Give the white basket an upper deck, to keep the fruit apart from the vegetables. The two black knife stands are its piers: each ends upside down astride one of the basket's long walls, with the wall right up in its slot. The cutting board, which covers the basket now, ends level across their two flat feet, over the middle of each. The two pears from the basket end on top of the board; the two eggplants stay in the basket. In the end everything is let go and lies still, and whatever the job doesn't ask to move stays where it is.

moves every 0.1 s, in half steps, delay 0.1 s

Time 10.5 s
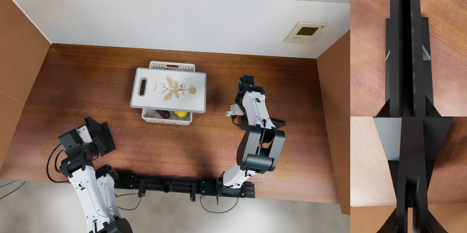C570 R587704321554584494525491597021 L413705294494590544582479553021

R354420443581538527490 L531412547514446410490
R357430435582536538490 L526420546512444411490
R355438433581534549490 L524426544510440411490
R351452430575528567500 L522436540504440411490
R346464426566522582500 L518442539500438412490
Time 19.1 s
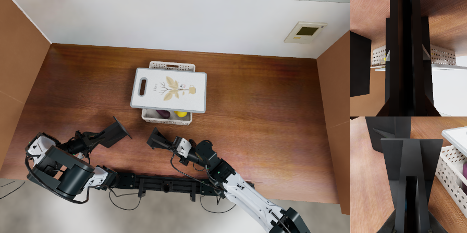C570 R493700289417538541544498590021 L421702299567556550439503579021

R489508487497492506490
R493504487496492504490
R493500489496494502490
R493500489496494502490
R493500489496494502490
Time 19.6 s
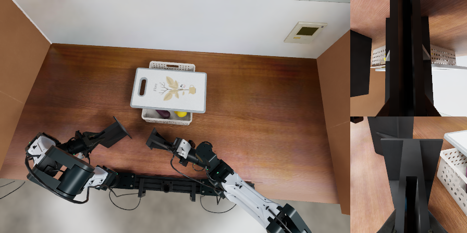C570 R493701289416536541543499590021 L421702299567556550439503579021

R493500489496494502490
R493500489496494502490
R495500490498494502490
R497500492
R498500496
hold
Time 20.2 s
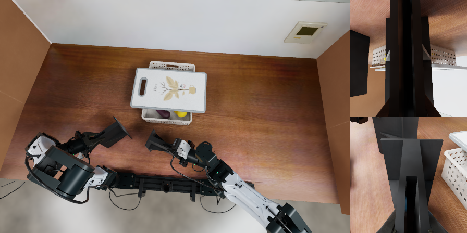C570 R492701287415536538541501591021 L421702299567556550439503579021

hold
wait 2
R500498500500500500530 L500500500500500500530
R500498500500500500530 L500500500500500500530
R500498502500500500523 L500502498500502500522
R502500504 L500504496
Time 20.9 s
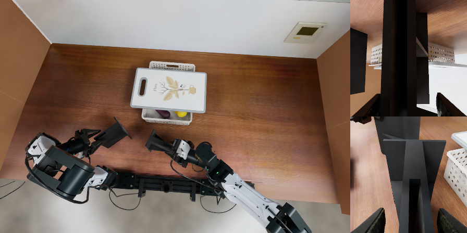C570 R492701287414535537539501592050 L421701300567554551438502579049

R502500504 L497506494
R502498504 L497506494
R502500504 L497506494
R508498501 L489496489493502509500
R516496498 L480486482489502513500
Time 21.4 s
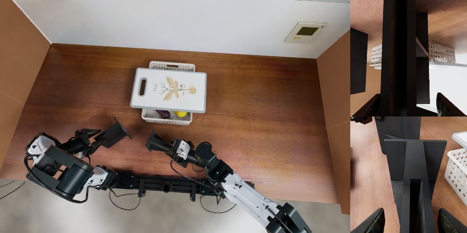C570 R492702287414537536539502592050 L420701299567555550439503579049

R531484491 L459466468481502528500
R545472486 L444450455474502541500
R554446479499500512500 L446458461484524560505
R558428472494498521500 L457476470492546567505
R547408508473510537500 L474492484502568566506
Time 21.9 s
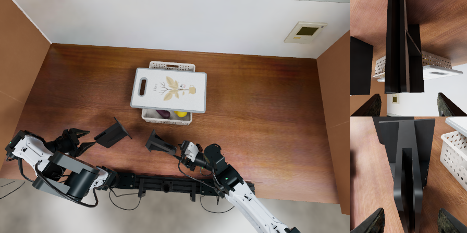C570 R504702284417541538546510588050 L411692295554574540445494584053

R532398541457520550500 L486498497510582565500
R533424571437528556500 L491498511518590565506
R537454591423532559500 L490496519522592564500
R548474604421534562500 L495492529526594562505
R555482611422534564500 L497490532528596560500
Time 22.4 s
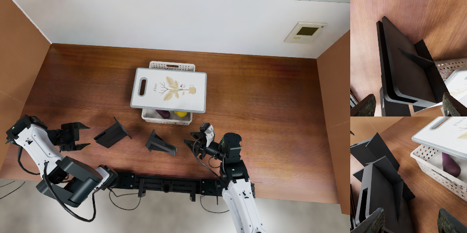C570 R515693302418530549557554562050 L410692298540589523504473596062

R565488612428530563500 L504486540530598557505
R569492614434526563500 L508482545529598555500
R575500611444520562496 L519478550531600551505
R577504611449516559500 L525476554533598549500
R576516605453508557500 L534472559537598549500
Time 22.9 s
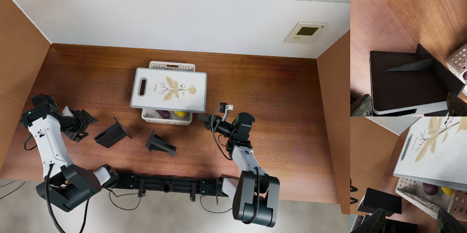C570 R531697327420520557538590521046 L414690308525595520568468566070

R576520603459504554500 L540468563539598547500
R566532600466494549500 L548462566541598546500
R555544595468488547500 L553460567543598546500
R532554581472480541500 L554458563540590542500
R517558569469476535500 L554458559540582540500
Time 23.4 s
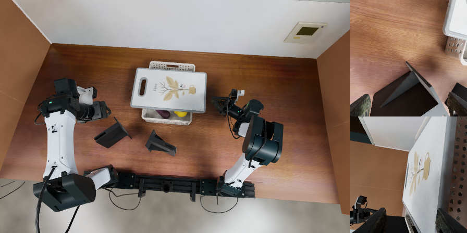C570 R545706349416505554512599509046 L425685322518593531598481502070

R505546548472478527500 L539464547531562533500
R497532532478482518500 L527474532525544526500
R498514516485488511500 L510482519516526517500
R495504509490494505500 L505486512511514511500
R497500506496496502500 L501488508507508507500
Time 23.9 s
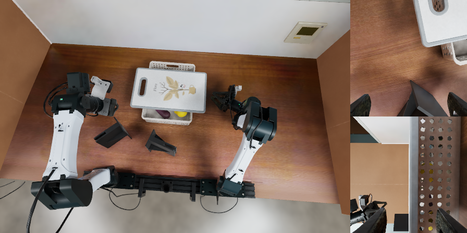C570 R546713355411501547499600497046 L430682328516591538596495473070

R497496506 L501488508507504505500
R497492506506498497500 L501488508507502505500
R497496508 L503490508506502503500
R499496506 L503490506506502503500
R501494506506498497500 L500492504
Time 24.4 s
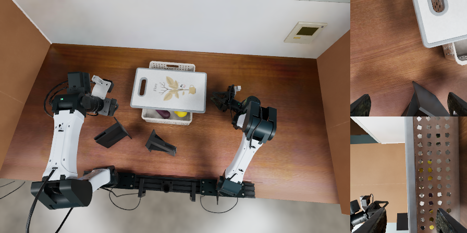C570 R545713356411501546499600496046 L430681329515591539596497471070

L500494502
L500494500
L500494500
L502494500
L502496500
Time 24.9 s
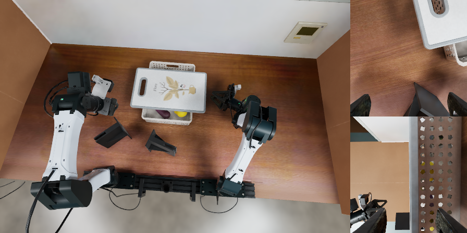C570 R545713356411501545499600497046 L430681329514591540596498470070

hold
hold
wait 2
R490500505500504502500
R481500512502506502500
R462504524498514504500
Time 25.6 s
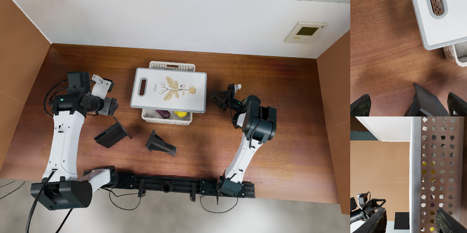C570 R544711356410500544501600502046 L431680329514590541595498470070

R451512535493522507500
R448512543492528505500
R450514545490534505500
R463514538492534505500
R477514530494530503500
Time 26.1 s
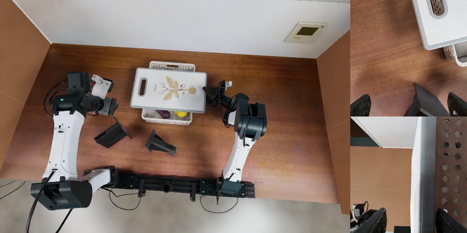C570 R531712363415499552499600501046 L431680329514590541595498470070

R496512520494524503500
R507512509494518501500
R508512503494514501500
R506512497496510500500
R504510496496508500500
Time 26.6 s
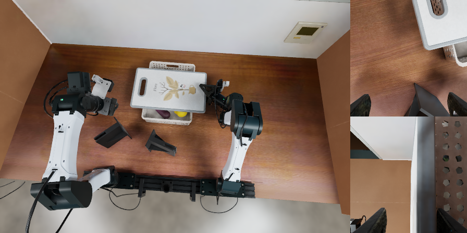C570 R530712366419499559499600500046 L431680329514590541595498470070

R503510494496506500500
R502504496
hold
hold
hold
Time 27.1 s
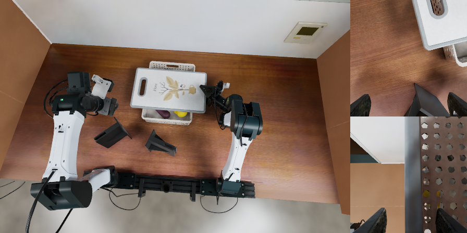C570 R531714366421501561499600498046 L431680329514590541595498470070

R500496498
R500496500
hold
hold
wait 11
R500496500500500500460
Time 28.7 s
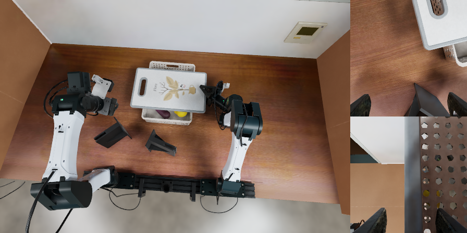C570 R531714366421500562499600498046 L431680329514590541595498470070

R500496500500500500460
R500496500500500500478
R500496500500500500491
R500496500500500500492
R500496500500500500492
R500488500
R500480500
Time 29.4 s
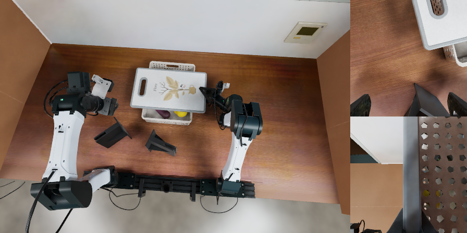C570 R531714366421501562499600498010 L431680329514590541595498470070

R500466500502500502492
R500454500
R500442500503500506492
R500430502503500508492
R500426502503500508491
